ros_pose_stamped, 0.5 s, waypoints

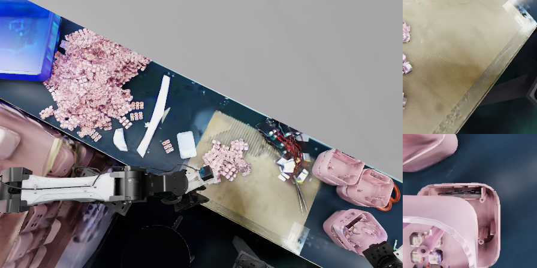R 234 -491 185, 34 -2 -94, -42 -90 -14, 3. L 149 -5 171, 22 -71 -67, -70 -59 40, 36. Camera 149 2 1014, 18 9 -98, 46 -89 0
right_pose: {position: {x: 0.2344, y: -0.4915, z: 0.1852}, orientation: {x: -0.959, y: 0.225, z: -0.170, w: 0.031}}
right_gripper: {position: 0.0027}
left_pose: {position: {x: 0.1492, y: -0.0046, z: 0.1711}, orientation: {x: 0.857, y: -0.317, z: 0.247, w: 0.323}}
left_gripper: {position: 0.0361}

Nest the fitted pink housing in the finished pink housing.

right_pose: {position: {x: 0.2302, y: -0.5096, z: 0.1711}, orientation: {x: -0.956, y: 0.211, z: -0.195, w: 0.059}}
right_gripper: {position: 0.0000}
left_pose: {position: {x: 0.1493, y: -0.0047, z: 0.1714}, orientation: {x: 0.857, y: -0.317, z: 0.247, w: 0.323}}
left_gripper: {position: 0.0350}
